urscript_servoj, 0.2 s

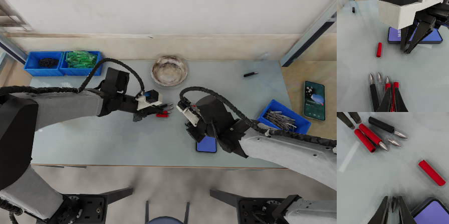R joints 38 99 42 2 -6 -8, 289 -63 17, 38 43 -82, 74 -67 0, 17. L joints -20 114 56 -2 54 56, 325 46 47, 0 -86 -50, -100 2 -3, 7. Camera 96 2 602, 37 2 -93, 2 -100 -2
servoj([0.6656, 1.7280, 0.7253, 0.0299, -0.0989, -0.1477]) # right
rq_move(209) # right
servoj([-0.3513, 1.9864, 0.9789, -0.0287, 0.9458, 0.9755]) # left
rq_move(236) # left

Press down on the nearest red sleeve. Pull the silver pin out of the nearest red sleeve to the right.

servoj([0.6691, 1.7303, 0.7142, 0.0326, -0.0923, -0.1408]) # right
rq_move(208) # right
servoj([-0.3432, 2.0266, 0.9773, -0.0378, 0.9550, 0.9820]) # left
rq_move(238) # left
